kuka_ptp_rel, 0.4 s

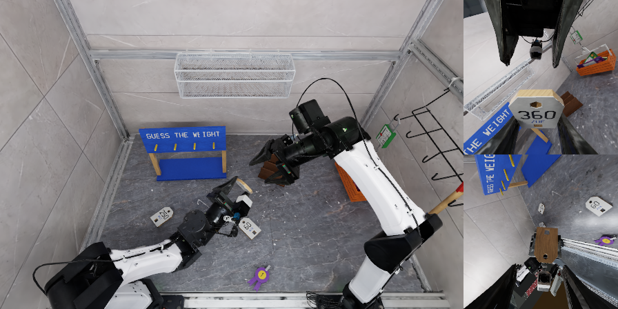R joints 30 100 119 -79 -39 62, 279 -23 343, 1 75 -67, -36 -62 -70, 64. L joints -49 74 23 59 -10 42, 275 33 272, 77 -62 16, -40 -66 -64, 51. Camera -121 65 891, 64 -1 -77, -1 -100 1

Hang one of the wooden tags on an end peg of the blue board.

R: PTP_REL {A1 -0.57, A2 -0.18, A3 -0.45, A4 0.32, A5 0.10, A6 -0.40}
R: GRIP(64.7)
L: PTP_REL {A1 1.67, A2 2.31, A3 4.24, A4 -7.72, A5 -4.49, A6 -9.09}
L: GRIP(10.7)
